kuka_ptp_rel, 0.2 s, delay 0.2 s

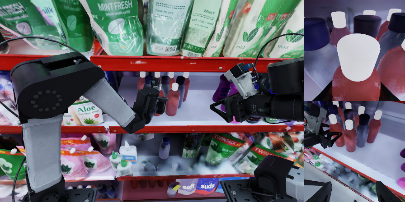R joints 32 31 40 -44 5 3, 197 -201 552, 74 36 -57, 45 -89 0, 70. L joints -50 111 46 49 -28 -8, 373 -13 440, 90 -35 -26, -36 -93 0, 60. Camera -116 53 831, 76 -6 -64, -6 -100 3

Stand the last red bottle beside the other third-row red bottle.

R: GRIP(68.8)
L: PTP_REL {A1 -0.32, A2 -0.26, A3 -0.23, A4 -0.07, A5 -0.16, A6 -0.10}
L: GRIP(75.2)
